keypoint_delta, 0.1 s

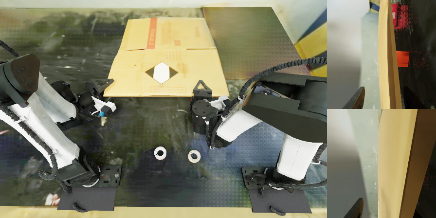R 141 494 367, 10 10 99, 0 99 -10, 55. L -215 496 380, 80 7 60, -1 99 -10, 55. Camera 567, -1 88 48, 100 1 0

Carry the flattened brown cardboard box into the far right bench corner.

R502501502496507500498498500 L503500500503495497501505499
